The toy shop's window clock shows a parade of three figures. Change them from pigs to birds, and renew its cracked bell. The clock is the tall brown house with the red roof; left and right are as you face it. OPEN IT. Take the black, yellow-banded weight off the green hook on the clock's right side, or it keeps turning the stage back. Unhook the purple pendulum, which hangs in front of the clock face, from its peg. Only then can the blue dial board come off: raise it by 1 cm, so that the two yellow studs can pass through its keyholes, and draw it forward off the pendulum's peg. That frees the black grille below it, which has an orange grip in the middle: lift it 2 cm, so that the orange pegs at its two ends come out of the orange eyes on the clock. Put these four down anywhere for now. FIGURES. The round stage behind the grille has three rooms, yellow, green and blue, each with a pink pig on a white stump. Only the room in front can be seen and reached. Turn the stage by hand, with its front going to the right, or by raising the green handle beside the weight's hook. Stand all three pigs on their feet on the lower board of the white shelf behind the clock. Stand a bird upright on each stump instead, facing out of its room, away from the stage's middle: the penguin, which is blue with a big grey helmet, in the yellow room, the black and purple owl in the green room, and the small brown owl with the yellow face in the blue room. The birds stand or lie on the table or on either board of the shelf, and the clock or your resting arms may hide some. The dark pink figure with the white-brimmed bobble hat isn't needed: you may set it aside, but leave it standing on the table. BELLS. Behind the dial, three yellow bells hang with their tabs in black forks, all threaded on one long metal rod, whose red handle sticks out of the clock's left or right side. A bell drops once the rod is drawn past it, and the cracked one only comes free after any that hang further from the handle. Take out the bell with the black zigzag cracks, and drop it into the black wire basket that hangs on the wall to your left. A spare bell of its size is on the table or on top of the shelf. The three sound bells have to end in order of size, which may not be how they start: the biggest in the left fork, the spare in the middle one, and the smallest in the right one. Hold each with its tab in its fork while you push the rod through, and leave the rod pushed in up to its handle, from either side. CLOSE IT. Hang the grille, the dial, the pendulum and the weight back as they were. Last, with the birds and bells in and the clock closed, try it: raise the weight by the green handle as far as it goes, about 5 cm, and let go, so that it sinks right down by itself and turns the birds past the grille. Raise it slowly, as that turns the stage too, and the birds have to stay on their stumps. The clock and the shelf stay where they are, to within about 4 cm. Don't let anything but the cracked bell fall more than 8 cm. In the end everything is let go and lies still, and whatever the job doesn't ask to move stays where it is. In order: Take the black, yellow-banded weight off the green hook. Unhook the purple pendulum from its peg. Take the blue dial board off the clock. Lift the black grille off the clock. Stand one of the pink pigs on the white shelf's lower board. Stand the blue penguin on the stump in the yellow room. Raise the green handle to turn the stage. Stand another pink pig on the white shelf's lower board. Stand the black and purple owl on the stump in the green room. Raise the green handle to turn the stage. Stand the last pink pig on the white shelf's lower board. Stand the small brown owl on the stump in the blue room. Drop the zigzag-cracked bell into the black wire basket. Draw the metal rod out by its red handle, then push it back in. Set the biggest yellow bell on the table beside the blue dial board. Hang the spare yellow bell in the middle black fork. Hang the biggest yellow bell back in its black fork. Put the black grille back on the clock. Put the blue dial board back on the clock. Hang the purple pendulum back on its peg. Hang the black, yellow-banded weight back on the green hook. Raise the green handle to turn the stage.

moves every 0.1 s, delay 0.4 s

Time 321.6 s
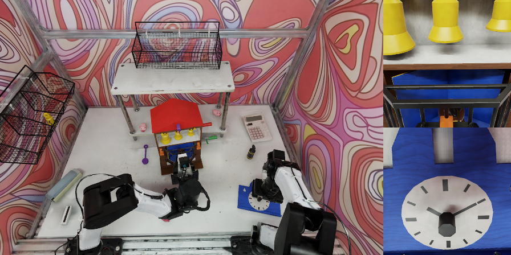C551 R573712323498600499597501475060 L490683357481502598598500519031

R500509504 L485480486498500490500
R500504504 L479482491497499489500
R499503502 L476486493495500490500
R499503500 L470485492493501487500
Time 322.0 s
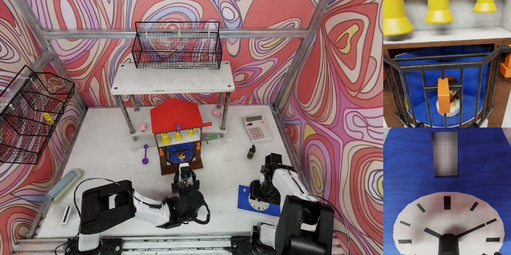C551 R573718324499600500597501476060 L492684348487503599599501513031

R498504499 L465483492491502484500
R498503498 L452481494485503481535
R499502498 L442482497479504479535
L436491507473505484518
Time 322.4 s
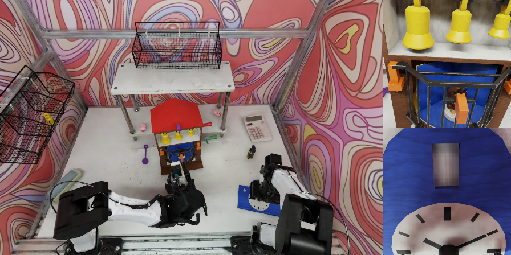C551 R574719325499600502597501477060 L487678346487507599598489514031

L439503512468506490500
L450519516465509499500
L460529517463513505500
R500500500499501501460 L467529520461516508500
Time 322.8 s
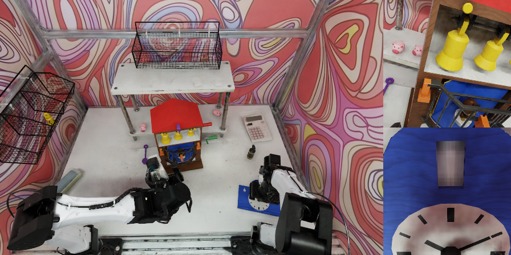C551 R573720325499600501598501478060 L474668345493521598594468514066

R500500500499501501460 L470523522461518508500
R500500500500501500460 L473524525459520508500
R500499501501500500479 L474532524456522509500
R501498501501500500486 L483543519454523507500
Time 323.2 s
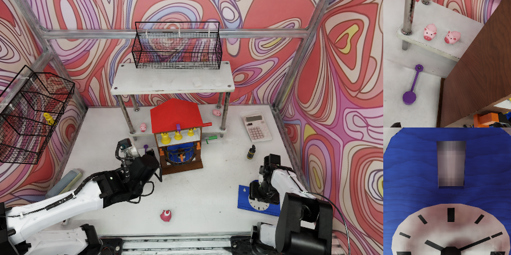C551 R573720325499600501598501479051 L453671354493550586591468525066

R501499501501501500486 L490549514453523504500
R500498501501500500486 L506556506456521501500
L516560501458518499500
L520552494465514498500
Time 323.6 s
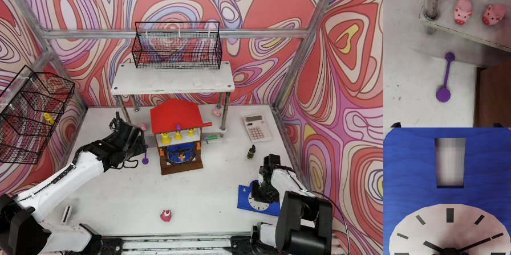C551 R573720325499600500598501479015 L440679367493579561595487528066

L519540492472510497500
L512517490483506497500
L507501490491504497500
L504492491496502497500
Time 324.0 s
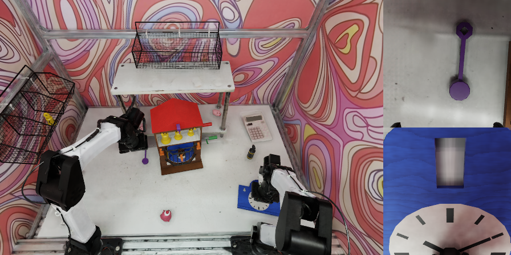C551 R573720325499600500598501479015 L440699375496598521599500516066

L503491493497502498500
L503491495498502498500
L502491495
L502492496
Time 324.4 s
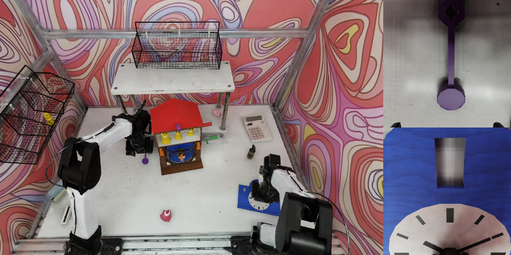C551 R573720325499600501598501479015 L443709374498600504599502511066

L501494497
L501494499
L500495501
L500496501
